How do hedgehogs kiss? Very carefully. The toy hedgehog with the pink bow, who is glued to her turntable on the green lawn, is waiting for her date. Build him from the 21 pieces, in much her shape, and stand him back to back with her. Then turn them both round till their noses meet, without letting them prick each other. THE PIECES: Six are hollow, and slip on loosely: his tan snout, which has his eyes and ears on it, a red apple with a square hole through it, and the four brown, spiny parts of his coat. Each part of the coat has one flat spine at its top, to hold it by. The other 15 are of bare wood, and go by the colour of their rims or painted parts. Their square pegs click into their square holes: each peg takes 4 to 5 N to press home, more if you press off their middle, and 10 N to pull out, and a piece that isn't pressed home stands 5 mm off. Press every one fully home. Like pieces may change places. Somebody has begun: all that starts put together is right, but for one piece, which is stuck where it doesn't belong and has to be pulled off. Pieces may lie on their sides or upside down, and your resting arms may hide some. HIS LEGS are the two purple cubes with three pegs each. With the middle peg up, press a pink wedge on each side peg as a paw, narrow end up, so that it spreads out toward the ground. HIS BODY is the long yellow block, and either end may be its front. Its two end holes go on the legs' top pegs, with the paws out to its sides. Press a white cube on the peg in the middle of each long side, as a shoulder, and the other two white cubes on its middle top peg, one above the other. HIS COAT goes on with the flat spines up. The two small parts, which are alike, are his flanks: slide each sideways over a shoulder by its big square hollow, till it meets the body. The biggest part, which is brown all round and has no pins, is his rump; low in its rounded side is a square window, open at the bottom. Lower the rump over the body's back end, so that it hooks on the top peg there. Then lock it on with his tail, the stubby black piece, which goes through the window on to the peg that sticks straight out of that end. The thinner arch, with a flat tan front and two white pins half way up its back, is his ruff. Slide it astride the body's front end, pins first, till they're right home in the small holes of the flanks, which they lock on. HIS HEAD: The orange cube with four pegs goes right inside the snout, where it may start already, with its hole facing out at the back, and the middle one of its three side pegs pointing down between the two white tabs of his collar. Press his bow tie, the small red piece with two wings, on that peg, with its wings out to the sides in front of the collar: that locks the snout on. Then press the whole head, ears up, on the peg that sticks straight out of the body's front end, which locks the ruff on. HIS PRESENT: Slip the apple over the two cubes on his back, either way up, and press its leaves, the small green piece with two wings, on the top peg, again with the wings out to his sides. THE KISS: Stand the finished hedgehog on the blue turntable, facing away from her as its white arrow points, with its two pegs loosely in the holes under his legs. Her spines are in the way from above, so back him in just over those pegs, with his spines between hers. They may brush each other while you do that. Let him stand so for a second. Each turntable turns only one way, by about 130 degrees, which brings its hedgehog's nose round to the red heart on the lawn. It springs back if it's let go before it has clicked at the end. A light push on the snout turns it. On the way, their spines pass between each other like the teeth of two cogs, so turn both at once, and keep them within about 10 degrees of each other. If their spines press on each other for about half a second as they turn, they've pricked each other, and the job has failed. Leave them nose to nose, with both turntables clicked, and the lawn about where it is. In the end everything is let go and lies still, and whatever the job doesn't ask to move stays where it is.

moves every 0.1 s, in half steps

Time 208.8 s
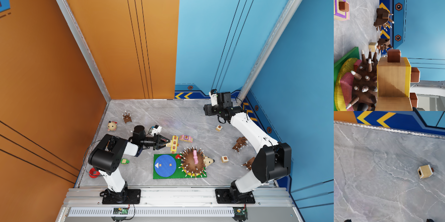C549 R567665401487567573598499518065 L502688349599511501511401500031

R548568526469488494500
R548568528467486496500
R557564545467486496500
R552568527467492498500
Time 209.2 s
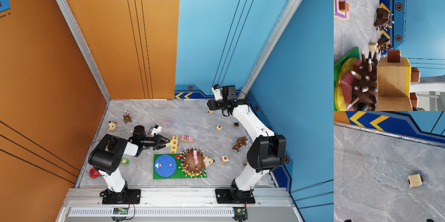C549 R574665410486569571597497523065 L502688349599511501511401500031

R552578523466490499506
R550584524466488499506
R556582539466486499500
R549586522466490501500
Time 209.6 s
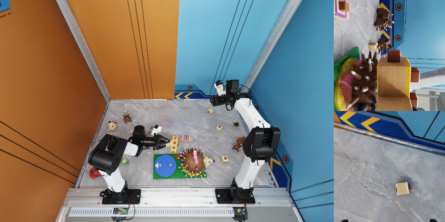C549 R579666418485571569596495527071 L502688349599511501511401500031

R549598516464490501500
R544606514464488501500
R550612530464488501500
R544608514464492503500
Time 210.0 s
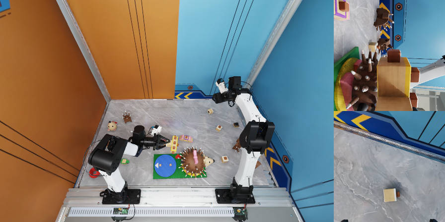C549 R587670428484574565595493532071 L502688349599511501511401500031

R534628497462492503500
R520640485462490505500
R517650492464490505500
R517632490469492506500
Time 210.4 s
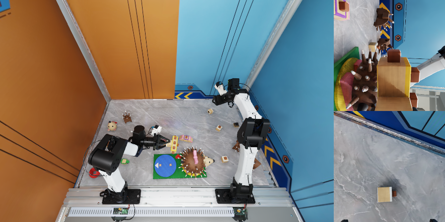C549 R589681430483579559593493536071 L502688349599511501511401500031

R516636488470494504500
R515628488475494505500
R511632488475494505500
R510642483471496506500
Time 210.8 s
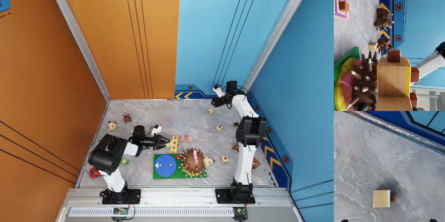C549 R589687433482580558592492539071 L502688349599511501511401500031

R511636474469498506500
R509626475471498506500
R507614477473500508500
R505610479475500507500
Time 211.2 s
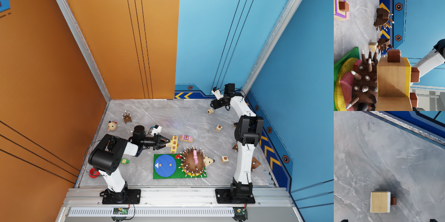C549 R589695434482581556591492541071 L502688349599511501511401500031

R505608477473500508500
R505606475473500508500
R507600475473500508500
R508582469475500507500
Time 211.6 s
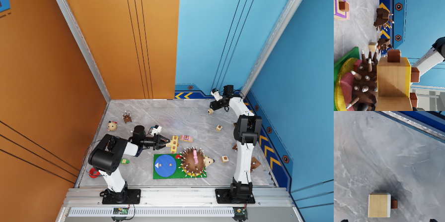C549 R589699435482582554591493541071 L502688349599511501511401500031

R507566465477500507500
R507560465477502507500
R507560465477502507500
R507560465477502507500
R507562465477502507500
R507562465477502507500
R503560465477500507500
R503560465477500507500
R501560466477500507500
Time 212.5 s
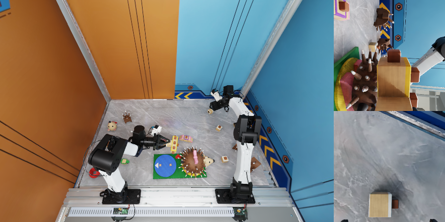C549 R589700435481582554591493542071 L502688349599511501511401500031

R502558467479500507500
R502558469479500507500
R504558469479502507500
R504558469479502507500
R504558469479502507500
R504558469479502507500
R504558469479502507500
R504556471479500507500
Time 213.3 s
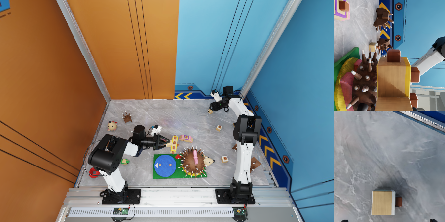C549 R589702433480584551591496542071 L502688349599511501511401500031

R505548477482502504500
R506532483488502504500
R503512492
R501506496
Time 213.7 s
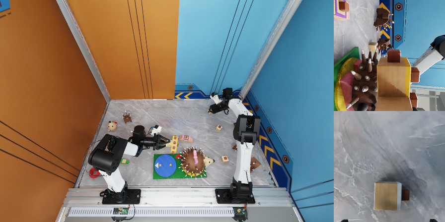C549 R589707431479586546591499542071 L502688349599511501511401500031

R504504497
R504504497
R504502497
R504504497
R504504497
R504504497
R504504497
R504504497
R504504497
R504504497
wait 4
R495522509
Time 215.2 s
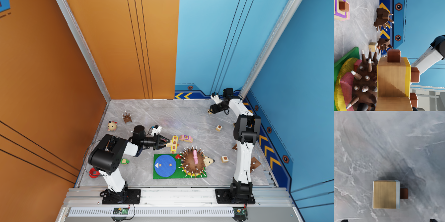C549 R590707431479586546591500541071 L502688349599511501511401500031

R494538517498502500500
R493546521
R492536529502504498500
R494510533508504497500
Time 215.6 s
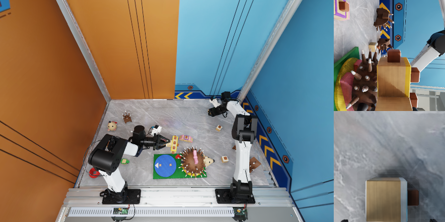C549 R590718430478589540592505540071 L502688349599511501511401500031

R495490539514502496500
R495484539516500496500
R493488537514500496500
R492496533511500494500
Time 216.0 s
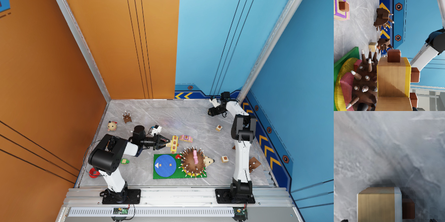C549 R590719432478588542592504539071 L502688349599511501511401500031

R490498532509500495500
R490498532509500495500
R492492529509500495500
R495492523509500495500
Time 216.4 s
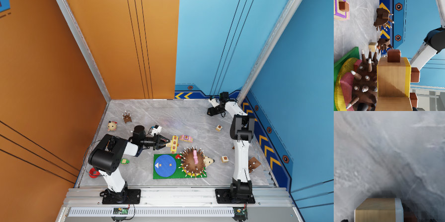C549 R589720434478588543592504539071 L502688349599511501511401500031

R496492519507500495500
R496492517507500495500
R498492516505500495500
R498490516505500495500
R496490517505500495500
